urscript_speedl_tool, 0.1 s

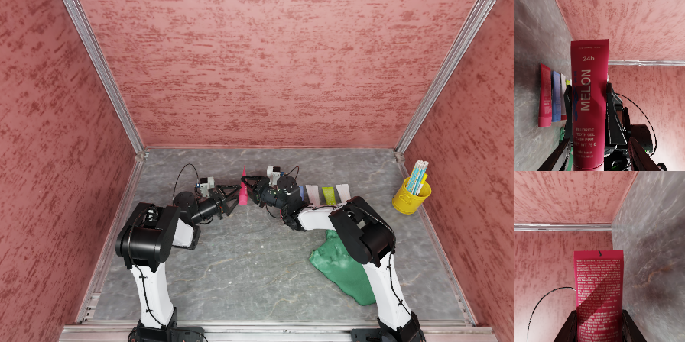R -36 764 573, -82 12 55, 13 99 -3, 35. L -59 752 524, 84 1 55, -1 -100 2, 51. Camera 898, 0 77 64, 100 -1 0

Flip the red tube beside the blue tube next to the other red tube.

speedl(in_tool([0.012, 0.024, -0.034, -0.59, -0.02, -0.41]), a=5) # right
rq_move(255) # right
speedl(in_tool([0.018, 0.013, -0.062, -0.04, 0.11, 0.00]), a=5) # left
rq_move(116) # left
